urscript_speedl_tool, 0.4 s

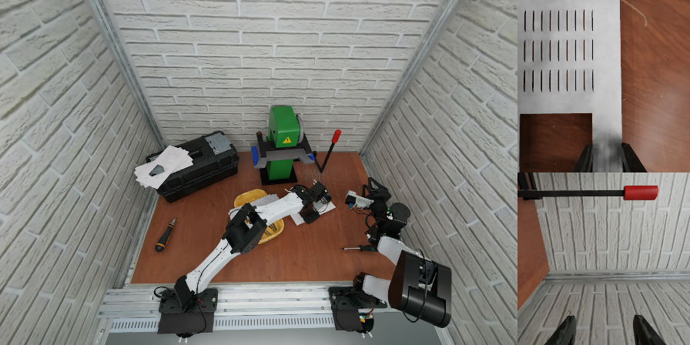R 456 673 479, -4 0 100, 0 -100 0, 45. L 255 863 431, 35 92 18, 45 0 -89, 23. Camera 900, 2 79 62, 100 -3 0

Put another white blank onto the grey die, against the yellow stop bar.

speedl(in_tool([0.000, 0.000, 0.000, 0.00, 0.00, 0.00]), a=5) # right
rq_move(128) # right
speedl(in_tool([-0.007, 0.001, 0.007, -0.01, -0.03, 0.00]), a=5) # left
rq_move(255) # left
